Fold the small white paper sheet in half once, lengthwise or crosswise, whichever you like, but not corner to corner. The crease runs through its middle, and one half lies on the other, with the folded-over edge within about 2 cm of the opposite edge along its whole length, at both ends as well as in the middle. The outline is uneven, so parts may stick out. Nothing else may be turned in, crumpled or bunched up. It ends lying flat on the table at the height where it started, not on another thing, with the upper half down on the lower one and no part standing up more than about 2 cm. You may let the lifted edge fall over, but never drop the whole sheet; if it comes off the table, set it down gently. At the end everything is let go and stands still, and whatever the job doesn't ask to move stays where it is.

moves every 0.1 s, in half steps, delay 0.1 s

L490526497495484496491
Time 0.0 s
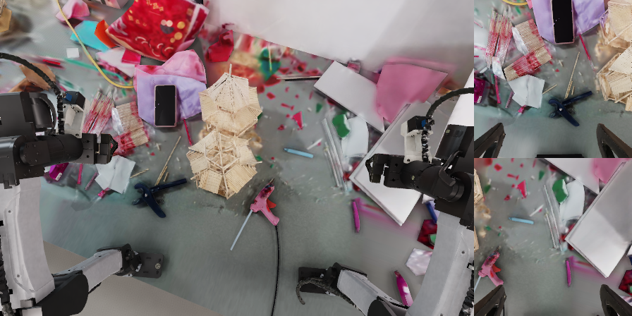C570 R592647298503587550600501493093 L416649311506588547600498491093

L481550492490470493491
L474572490486456492485
L467574490488448490490
L461570492490444491486
L458568494492444491490
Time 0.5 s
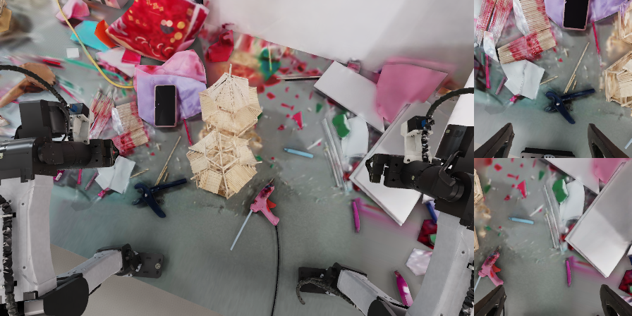C570 R592647298503587550600501493093 L414662309504593537599493509073

L466546500497456495494
L469548499497458497490
L467554499497458497491
L468554495497462497495
L464560494495460496490
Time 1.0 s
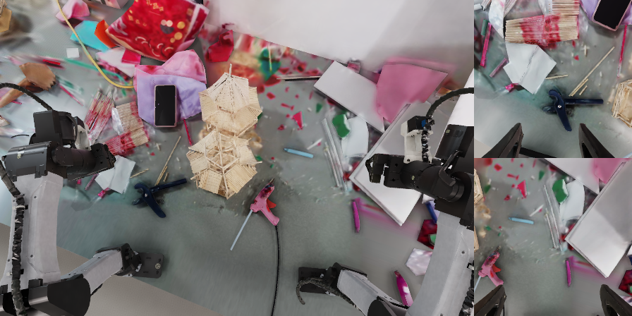C570 R592647298503587550600501493093 L409676307499596530593490535058

L464562495495458496490
L466558496495462496494
L466564496493460496490
L464572495491456495491
L468564495491462495495
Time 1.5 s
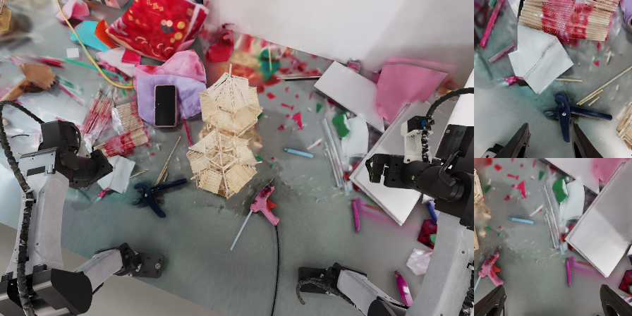C570 R592647298503587550600501493093 L404688305497597524583489555042

L466570494489458495490
L464570495489454495490
L471558493490462497495
L471558491487460496500
L473554492488458497500
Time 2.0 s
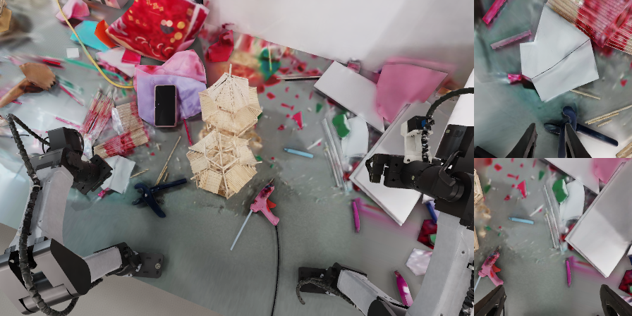C570 R592647298503587550600501493093 L399702303497599515567491574030

L476548491488464497500
L479548485487464496500
L481540488488464497500
L481538488487464496500
L486532485487470496500
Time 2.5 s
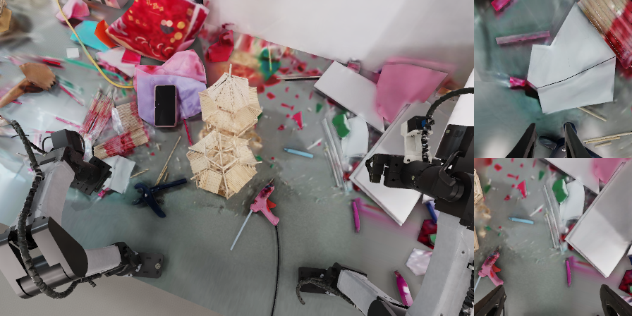C570 R592647298503587550600501493093 L396710303498600509550493586030

L488528484488474497500
L488522484488476498500
L488522484488478498500
L491524483487478496500
L491524483488478497500
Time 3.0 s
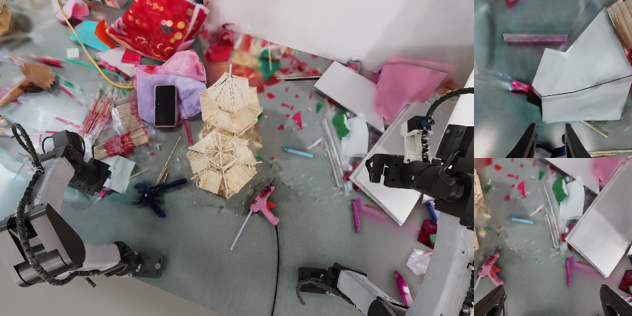C570 R592647298503587550600501493093 L394714303500600505538496592030

L490520485488478497500
L494514486490484499500
L496510486490488499500
L498506487492492500500
L498504487494494500500
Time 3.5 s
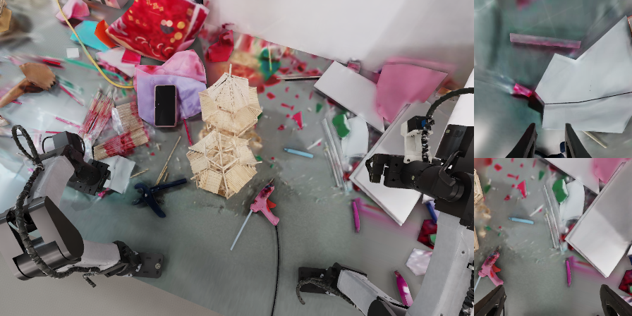C570 R592647298503587550600501493093 L393717302501600503530497595030

L497504489494496500500
L498504487494496500500
L498504487494496500500
L497504489494498500500
L499502489494498498500
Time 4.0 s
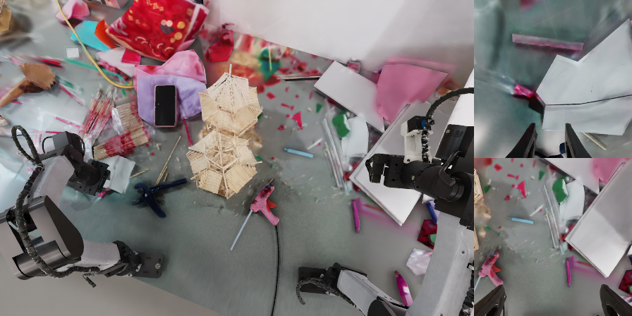C570 R592647298503587550600501493093 L393717302500600502528498596030

L500502492
L502498494
hold
hold
hold
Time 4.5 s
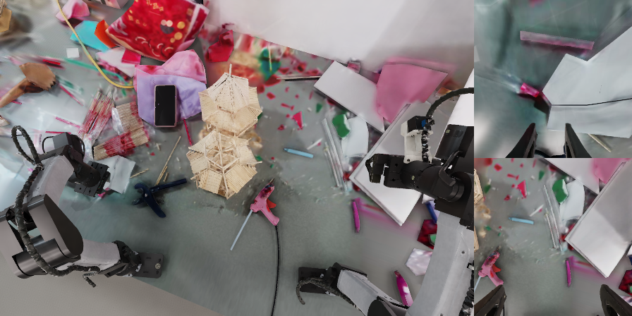C570 R592647298503587550600501493093 L393718300501600499527500596030

hold
L499498504
L499498504
L499498504
L499498504
L499498504
L500512500502504501500
L502522494
L502530492502508501500
L503532488500508500500
L502530492500506500500
L501528498
